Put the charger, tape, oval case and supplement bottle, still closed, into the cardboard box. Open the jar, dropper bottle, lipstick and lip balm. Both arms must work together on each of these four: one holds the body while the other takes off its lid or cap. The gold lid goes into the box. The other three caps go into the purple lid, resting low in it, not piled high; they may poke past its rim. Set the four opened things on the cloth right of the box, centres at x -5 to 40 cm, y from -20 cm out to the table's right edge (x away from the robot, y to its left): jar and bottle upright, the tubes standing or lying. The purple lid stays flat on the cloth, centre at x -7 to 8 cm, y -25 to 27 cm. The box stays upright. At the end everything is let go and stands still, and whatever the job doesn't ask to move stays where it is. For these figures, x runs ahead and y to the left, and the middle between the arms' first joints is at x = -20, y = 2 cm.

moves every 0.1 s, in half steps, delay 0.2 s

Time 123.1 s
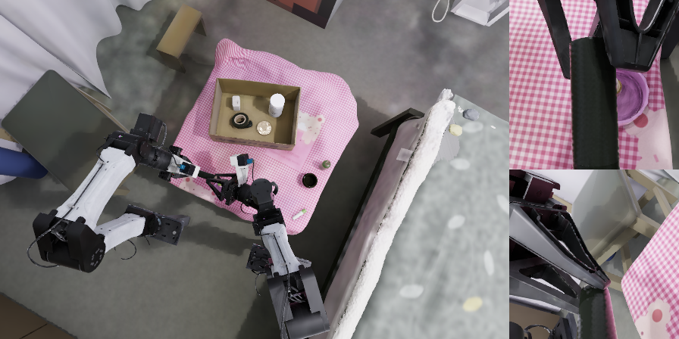C582 R465695274412522542540582541036 L454699279568571480465507406020

R500498500500500500481
R500498500500500500481
R500498500500500500481
R502498500 L495506503501500504490
R504496503502502500490 L489512504502500509490
R507494503504504501490 L478520508503498515490
R511492506506506501490 L469530513506496523490
R517490509506508501490 L458540517507496530490
R519490510508508501490 L449548521508494534490
R522488510510510502490 L439556523509492540490
R526484513510512502490 L430564528510492547490
R530484514512514502490 L421572530511490551490
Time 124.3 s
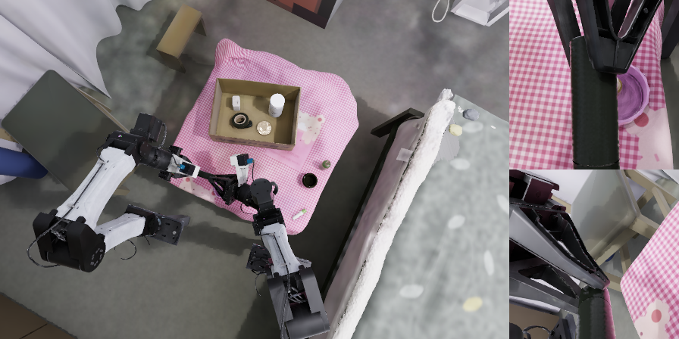C582 R466695274412523542540582540020 L454699279568571480465507406020

R534482514514514503490 L413578532512490557490
R534480514514514503490 L413578532510488557490
R522474514516510503490 L436562515504492543490
R508470510516506503490 L464540495497496528490
R507490505508504501490 L482520497497498514490
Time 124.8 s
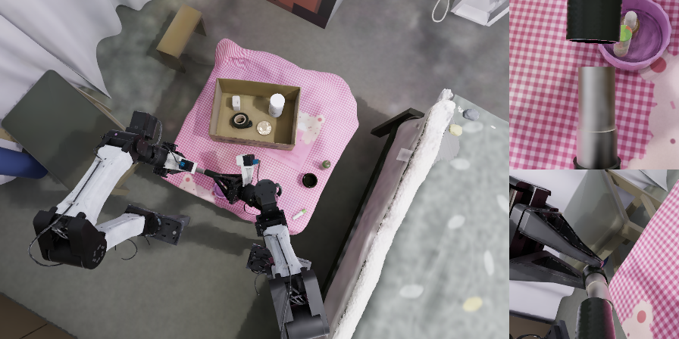C582 R469695276415522547543582539020 L445707284555583488469507405020

R507500503 L490510498499498508490
R508502501 L494508497
R506506501 L497506495
R504508499 L499504496
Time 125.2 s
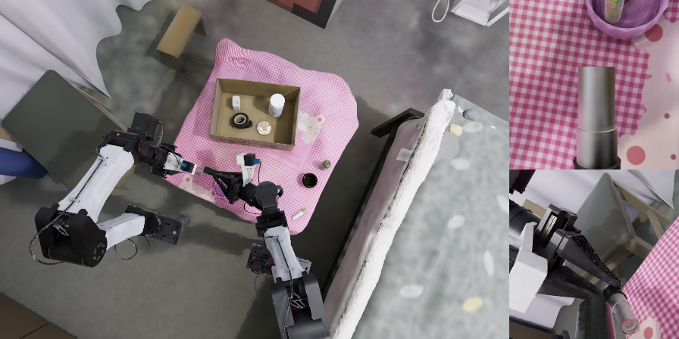C582 R470692277415518549542580543020 L442710284548587488468504405020

R503510496 L499504496
R503510496 L499502496
R501510496 L501502496
R500508498
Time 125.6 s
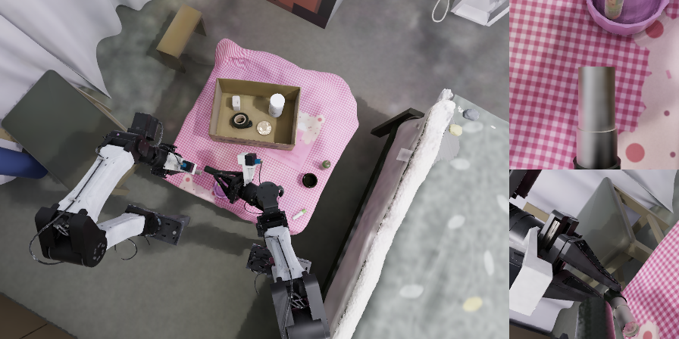C582 R470691277415518550542579544020 L442710284547587488469503405020

R500506498
R498506498
R500504500
hold
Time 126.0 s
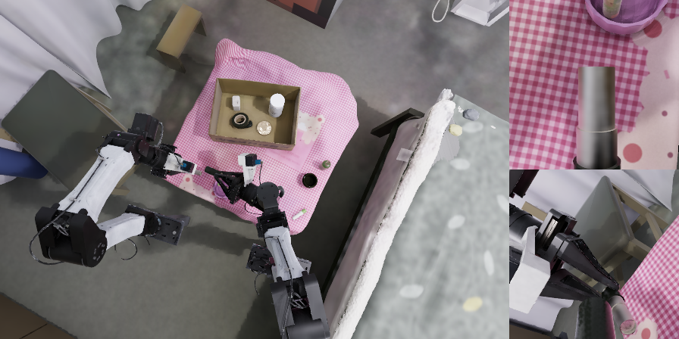C582 R470692277415518550542580543020 L441710284547587487470503405020

hold
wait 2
R504514501489506492490 L500482498497486495490
R508528501480514486490 L500466498494472491490
R511534496468522474490 L496430501493450484490
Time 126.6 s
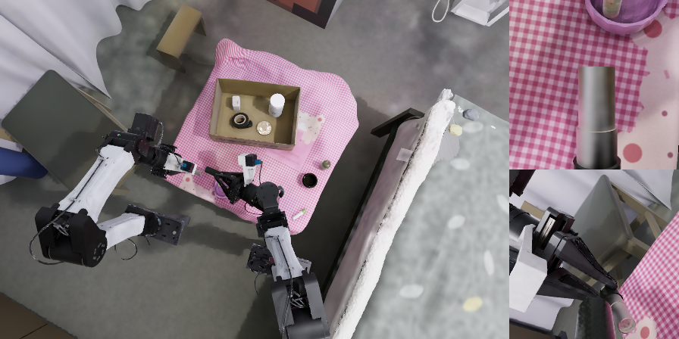C582 R470693277415519550543580542020 L441710284547587487470503405020

R512532492464526465490 L491400502492430476490
R512526488456530455490 L488374508495418471490
R517530483449534448490 L489360514498412469490
R519536473440538442490 L488356520498410467490
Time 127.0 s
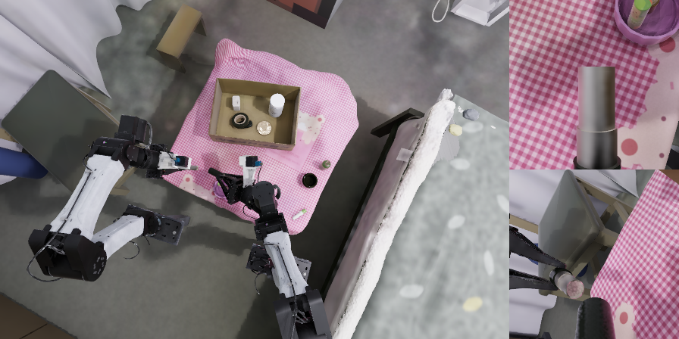C582 R472696276424535555555580526020 L439702284553585500494504400020

R523538464436542439490 L486358522498408465490
R526536458433544437490 L484364519500414465490
R529536455431546436490 L484366521506420469490
R531536453431546434490 L488390518509440475490
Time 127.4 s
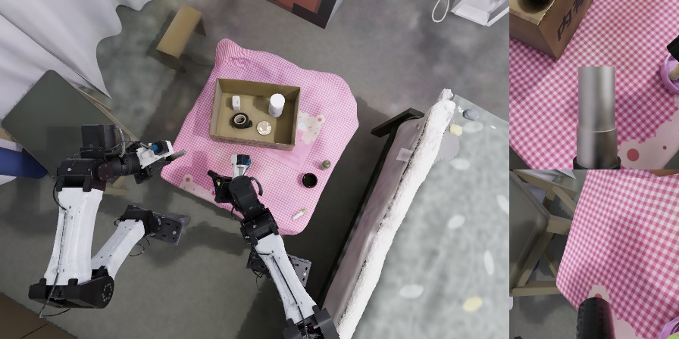C582 R469696274443563552574567500020 L436681287556577529539506408020

R532532447431544434490 L489414516509456483490
R530524449434542437490 L493448515508476491490
R526516448436540437490 L495464513509490498490
R523520455449532448490 L497476514510496500490
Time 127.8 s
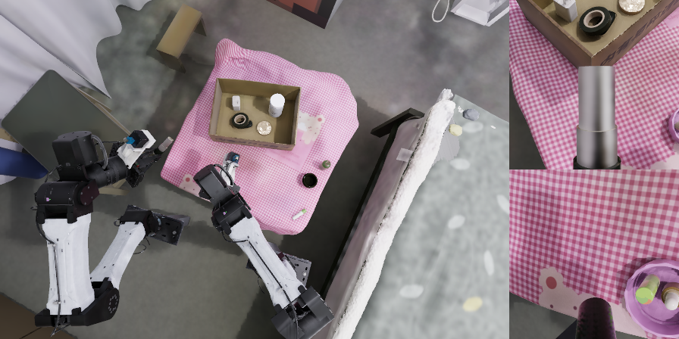C582 R467699271473590535587539468020 L434667287554570548564503423020

R520526461457524455490 L498476512510498500490
R523528466471514468490 L497476514510498500490
R521524473482506478490 L497476514512498500490
R518510479490502486490 L500476512512500502490
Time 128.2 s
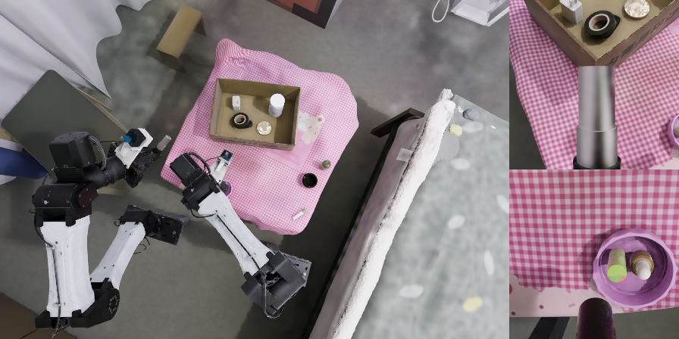C582 R466704269496599515586511450020 L434666287553569549566501425020

R513500484494500489490 L500478512510500502490
R513500484496500489490 L498482512510500502490
R513500484496500489490 L499490508506500501490
R513500484496498489490 L499498506
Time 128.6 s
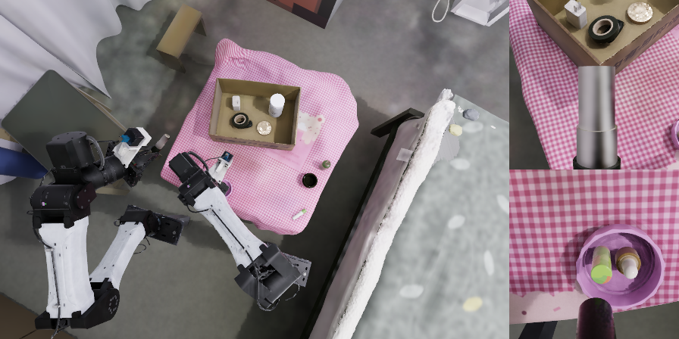C582 R466706268500599511585506448020 L434663288553568551567504426020

R513500484496498491490
R513500486496498491490
R510498492497500493490
R505498495
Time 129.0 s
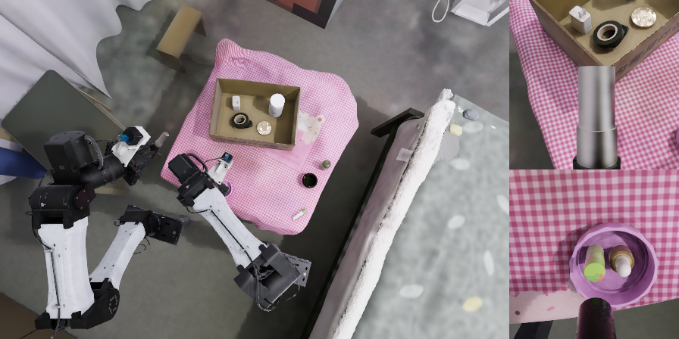C582 R467706267502599510586503448020 L434663289553567552567505426020

hold
hold
R497498504
R497498504
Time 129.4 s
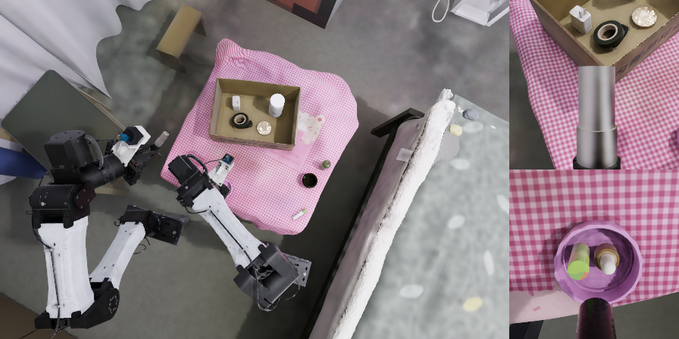C582 R468706266505600508586500448020 L434663289553567552567505426020

R497498504
R497498504
R497498504
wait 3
R495506505502500502490
R490512510503500505490
R490528512
R490542510
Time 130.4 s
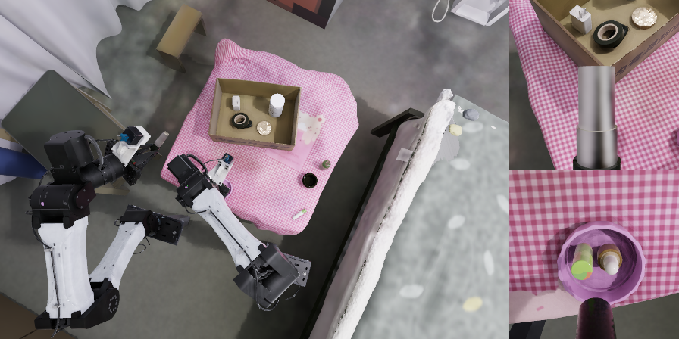C582 R468706266505599509586501448020 L434663289553567552567505426020

R497556504
R502562498
R505558497
R505552497
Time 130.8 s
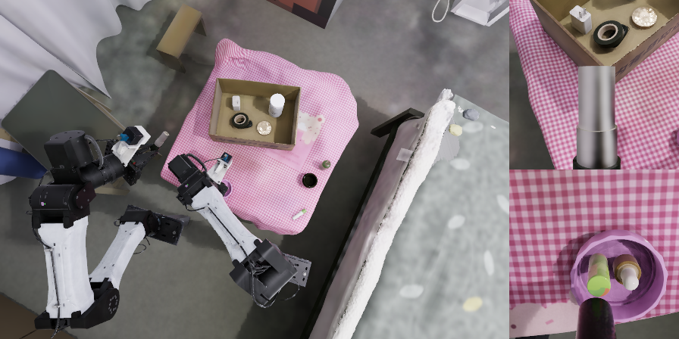C582 R466711268503599511586503448020 L434663289553567552567505426020

R507540497498500500490
R507530495
R507520495
R508516491
